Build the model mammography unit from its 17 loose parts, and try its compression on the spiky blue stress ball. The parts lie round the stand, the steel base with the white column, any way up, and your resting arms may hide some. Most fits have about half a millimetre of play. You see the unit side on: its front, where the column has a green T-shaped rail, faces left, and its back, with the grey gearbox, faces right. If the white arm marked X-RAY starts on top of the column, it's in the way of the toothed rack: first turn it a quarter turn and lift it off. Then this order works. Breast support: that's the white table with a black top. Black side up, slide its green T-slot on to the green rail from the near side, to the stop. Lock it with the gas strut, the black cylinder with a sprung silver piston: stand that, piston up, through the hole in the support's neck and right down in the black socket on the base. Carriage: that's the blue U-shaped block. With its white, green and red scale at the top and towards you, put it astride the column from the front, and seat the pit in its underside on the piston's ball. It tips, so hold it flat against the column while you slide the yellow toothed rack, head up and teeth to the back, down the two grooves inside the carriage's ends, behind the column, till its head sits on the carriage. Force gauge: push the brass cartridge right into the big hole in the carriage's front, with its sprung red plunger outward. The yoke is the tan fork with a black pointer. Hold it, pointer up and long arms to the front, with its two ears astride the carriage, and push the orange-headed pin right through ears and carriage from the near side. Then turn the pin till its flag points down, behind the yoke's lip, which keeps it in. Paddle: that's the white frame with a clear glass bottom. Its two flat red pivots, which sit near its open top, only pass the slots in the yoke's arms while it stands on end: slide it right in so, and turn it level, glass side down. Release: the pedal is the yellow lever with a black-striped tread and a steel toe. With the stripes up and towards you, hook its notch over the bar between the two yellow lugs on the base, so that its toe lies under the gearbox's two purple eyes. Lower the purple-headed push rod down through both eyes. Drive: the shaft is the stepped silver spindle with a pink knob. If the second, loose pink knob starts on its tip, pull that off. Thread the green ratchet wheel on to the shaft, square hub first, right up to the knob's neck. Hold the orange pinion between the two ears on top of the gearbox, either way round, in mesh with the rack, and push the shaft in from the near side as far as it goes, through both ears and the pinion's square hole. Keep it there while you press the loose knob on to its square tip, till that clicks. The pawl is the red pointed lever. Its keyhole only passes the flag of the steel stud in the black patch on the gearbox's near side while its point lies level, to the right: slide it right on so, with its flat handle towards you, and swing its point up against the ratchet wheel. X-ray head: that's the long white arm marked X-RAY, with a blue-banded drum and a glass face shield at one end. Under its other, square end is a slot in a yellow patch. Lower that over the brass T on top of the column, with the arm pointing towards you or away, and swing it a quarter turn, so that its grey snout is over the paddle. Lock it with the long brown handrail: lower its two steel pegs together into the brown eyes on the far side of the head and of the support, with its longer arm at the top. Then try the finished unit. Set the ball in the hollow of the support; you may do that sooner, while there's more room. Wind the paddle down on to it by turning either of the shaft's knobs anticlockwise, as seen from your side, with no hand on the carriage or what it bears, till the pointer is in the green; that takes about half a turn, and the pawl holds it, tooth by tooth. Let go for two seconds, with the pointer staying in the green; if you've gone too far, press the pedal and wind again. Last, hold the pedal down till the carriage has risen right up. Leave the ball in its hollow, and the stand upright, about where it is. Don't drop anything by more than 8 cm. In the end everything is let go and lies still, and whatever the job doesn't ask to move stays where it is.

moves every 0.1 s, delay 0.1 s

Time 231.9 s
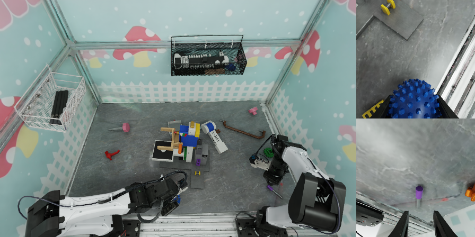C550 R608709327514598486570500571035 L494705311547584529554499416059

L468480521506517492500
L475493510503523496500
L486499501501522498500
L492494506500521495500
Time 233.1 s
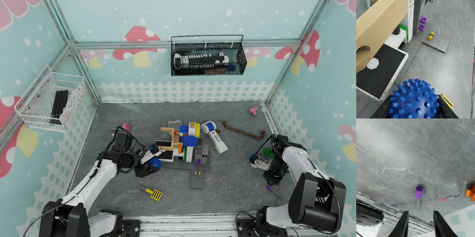C550 R608709327514598486570500571035 L474692342570568522536493407059

L511493530505504485500
L511495537505502483500
L510495532505502485500
L514493528505501486500
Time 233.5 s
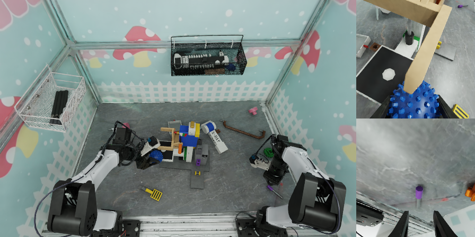C550 R608709327514598486570500571035 L475692352577560523535492406059

L516492524505499487500
L516494522504498488500
L515496518502499489500
L514500513500500491500
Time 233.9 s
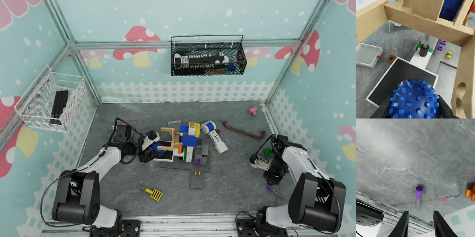C550 R608709327514598486570500571035 L477690360580552530538496407059

L514502508499500492500
L513502506499500493500
L512502505499501493500
L510506504498501494500
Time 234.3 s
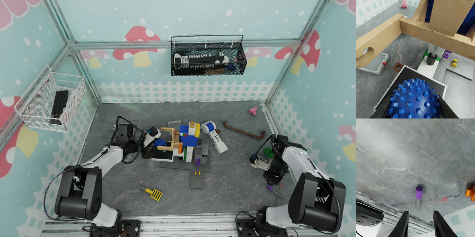C550 R608709327514598486570500571035 L479689365582547534540497408059

L510507503498501494500
L510506500498501494500
L509505497498502495500
L508506494497503496500
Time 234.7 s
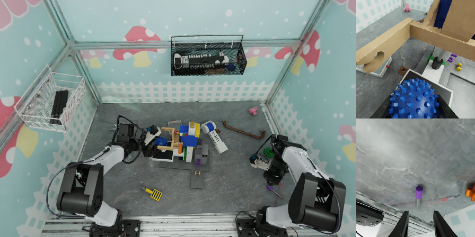C550 R608709327514598486570500571035 L480689368582544536542497409059

L507507493497503497500
L507508492496503497500
L507508492496503497500
L506508492496503497500
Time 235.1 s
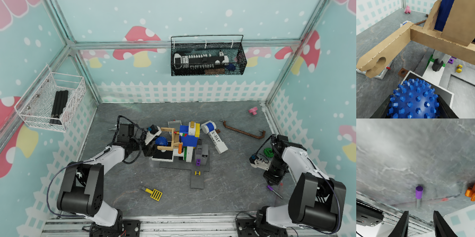C550 R608709327514598486570500571035 L480689368583543536541496409059

L504506494497502498500
L503503496
L502502496
L502501497
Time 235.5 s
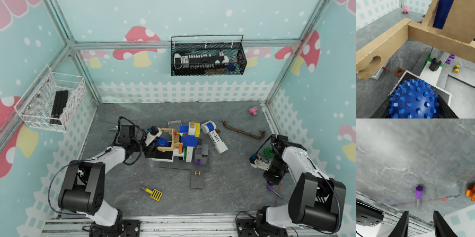C550 R608709327514598486570500571035 L481691367584542534540493409059

L501501497
L501501497
L501501497
L501501497
L501501497
L501501498
L501501498
L501501498
L501501498
L501501498
L501501498
L501501498
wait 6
L501504498
L501506497
L501509496
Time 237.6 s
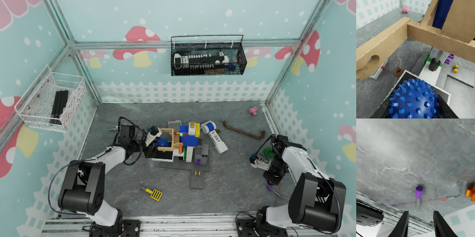C550 R608709327514598486570500571035 L481691367584542534540493409059

L501511496
L501514496
L500512498
L493502510501496500500
